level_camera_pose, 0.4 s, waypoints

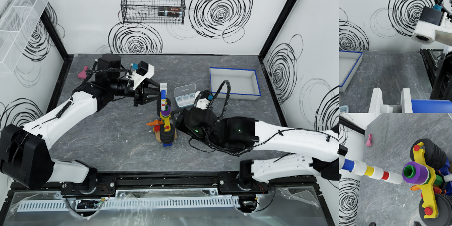R 41 595 365, -52 50 69, 70 71 1, 35. L -14 555 434, 98 18 1, 2 -4 -100, 26. Camera 860, 2 85 53, 100 -3 0
R510649341448550569570571501035 L496639359598518501502496400026

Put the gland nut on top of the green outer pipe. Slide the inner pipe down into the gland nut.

R509649342449550570571571501034 L499639362599516503503499400014
